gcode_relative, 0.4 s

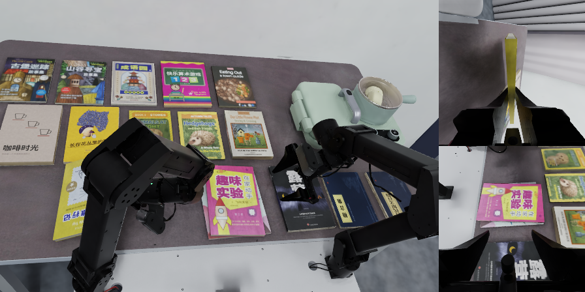R 205 -171 85, -1 61 -79, 100 0 -1, 87. L 191 266 98, 26 86 -45, 0 46 89, 12. Camera -251 201 839, 60 -23 -77, -14 -97 18

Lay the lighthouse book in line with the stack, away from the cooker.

T1 G91 G1 X0.0 Y0.0 Z0.0 A0.0 B0.0 C0.0 S87.7
T2 G91 G1 X0.3 Y6.4 Z-25.5 A-1.9 B-0.1 C0.0 S51.5
